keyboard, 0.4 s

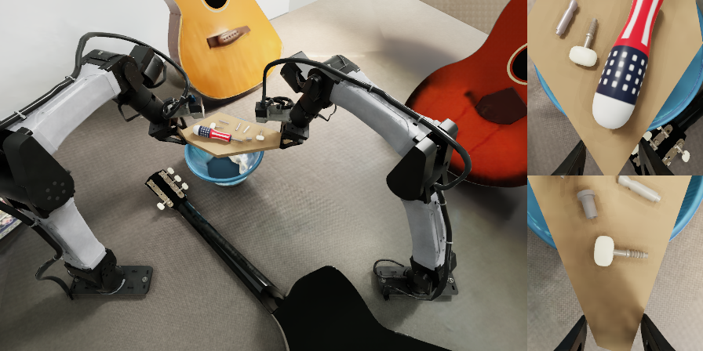R 58 570 441, -38 93 2, 9 1 100, 48. L -222 553 443, 40 91 4, 11 0 -99, 47. Camera 731, 0 87 49, 100 0 0

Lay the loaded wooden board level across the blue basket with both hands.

R> a19 f15 w3 e1 x6 L> a20 f22 w5 k1 e1 x5
